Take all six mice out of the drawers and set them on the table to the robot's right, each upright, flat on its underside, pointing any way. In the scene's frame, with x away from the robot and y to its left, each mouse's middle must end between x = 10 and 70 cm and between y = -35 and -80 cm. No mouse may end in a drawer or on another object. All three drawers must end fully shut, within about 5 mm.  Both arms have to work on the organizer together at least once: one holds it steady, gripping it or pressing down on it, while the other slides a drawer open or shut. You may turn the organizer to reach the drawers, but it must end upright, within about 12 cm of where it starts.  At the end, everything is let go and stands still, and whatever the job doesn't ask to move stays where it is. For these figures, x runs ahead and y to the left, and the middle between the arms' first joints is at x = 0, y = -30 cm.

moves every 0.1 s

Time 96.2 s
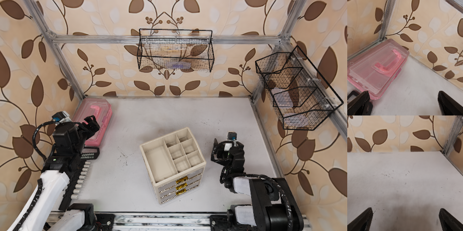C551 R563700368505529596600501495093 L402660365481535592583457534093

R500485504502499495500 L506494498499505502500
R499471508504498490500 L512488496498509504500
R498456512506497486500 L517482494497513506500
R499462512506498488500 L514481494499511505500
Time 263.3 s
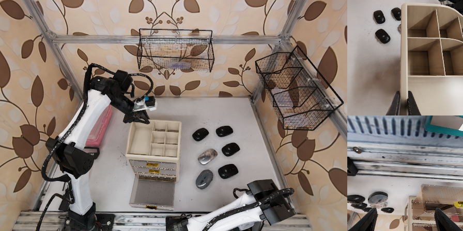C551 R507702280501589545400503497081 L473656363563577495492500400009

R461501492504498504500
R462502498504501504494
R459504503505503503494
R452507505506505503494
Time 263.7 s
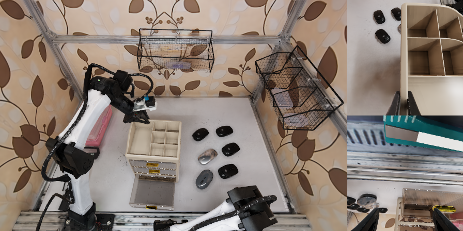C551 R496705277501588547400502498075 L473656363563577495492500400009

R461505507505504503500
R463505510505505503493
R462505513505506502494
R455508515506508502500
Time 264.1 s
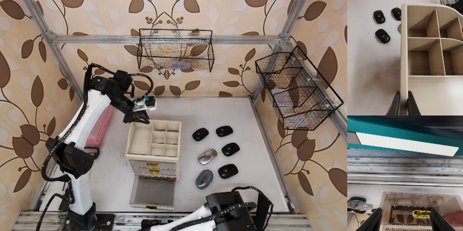C551 R486708278502588548400501502068 L473656363563577495492500400009

R466507514505507501500
R480503523505504500500
R489499532504502500500
R493497544504501501500
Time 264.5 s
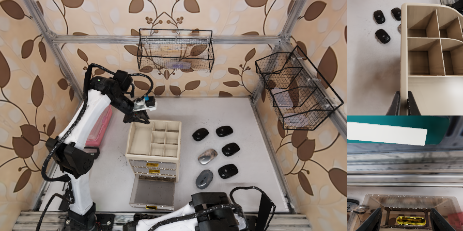C551 R477711285506587549400502509068 L473656363563577495492500400009

R495497549504500501500
R497497538504498501500
R497493537503497501500
R497490540503496503500
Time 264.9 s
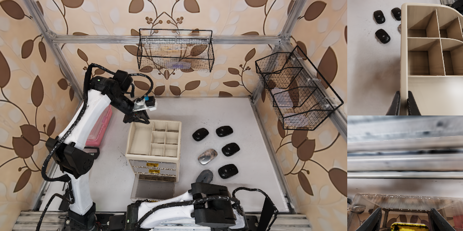C551 R478713297509587549401504511068 L473656363563577495492500400009

R497489540504497503500
R498489543504498503500
R497489540504497503500
R498490538504497502500
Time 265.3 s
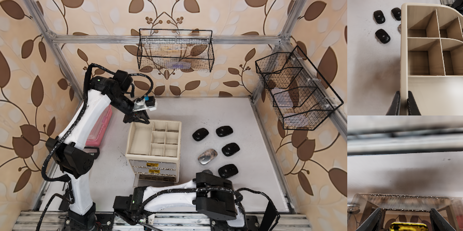C551 R478713307508587549401503511068 L473656363563577495492500400009

R498489529504497502500
R497490525505497502500
R497490522505498502500
R498489522505498503500
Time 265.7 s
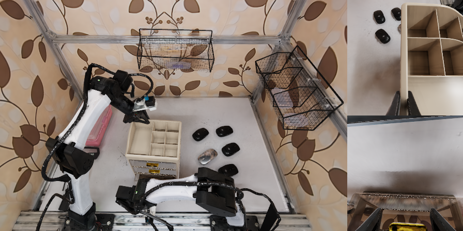C551 R479713314507587549400503509068 L473656363563577495492500400009

R498489522505499503500
R498489520504499503500
R498489516504499502500
R498489515504500502500
